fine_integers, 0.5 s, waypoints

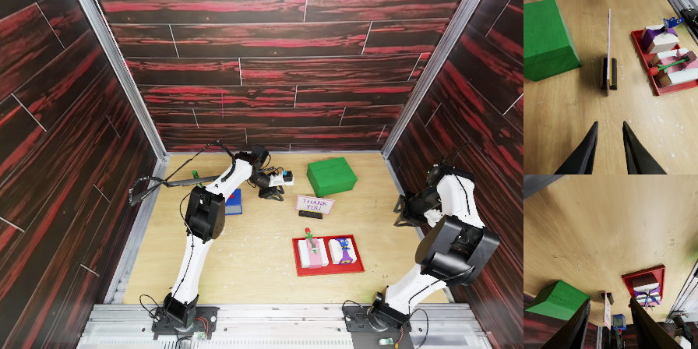R 286 -417 145, 8 24 -97, -94 33 0, 55. L 411 -18 103, -13 -69 -72, -99 17 2, 35. Camera -123 50 883, 64 1 -77, 0 -100 -1
28625,-41686,14470,-16974,23847,2126,5469,41074,-1837,10310,15978,-18790,6300,3519

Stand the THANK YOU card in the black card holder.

28579,-41646,14440,-16990,23903,2174,5483,41141,-1876,11952,15701,-18872,6826,3570
